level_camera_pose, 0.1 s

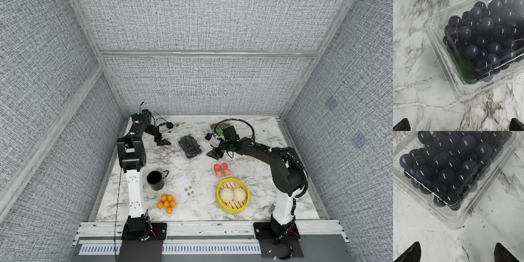R 83 804 512, -64 72 28, 40 -1 92, 70. L -164 800 600, 70 71 10, 9 5 -99, 91. Camera 889, 0 77 63, 100 0 0
R521701378436572528540499592070 L459700400570571510509505401091

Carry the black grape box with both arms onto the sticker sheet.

R519702377435572524535501594069 L461701397570571503505499400091
